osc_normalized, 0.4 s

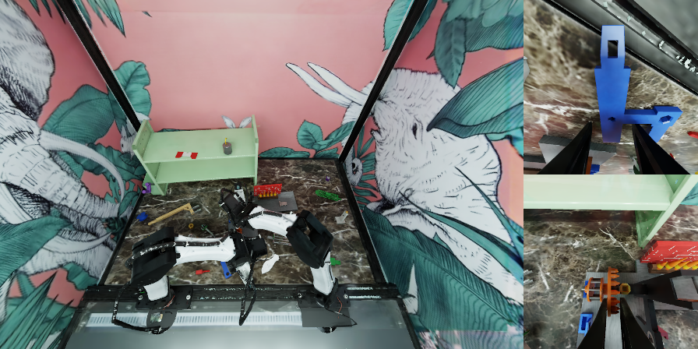R 362 34 96, 73 9 -68, 12 -99 0, 14. L 126 30 18, 13 8 -99, -48 88 0, 51. Camera -106 -46 891, 63 -2 -77, -1 -100 2

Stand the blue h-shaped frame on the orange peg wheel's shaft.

[0.000, 0.000, 0.000, 0.000, 0.000, 0.000, 1.00, 0.001, -0.002, -0.002, 0.000, 0.000, 0.000, 0.77]
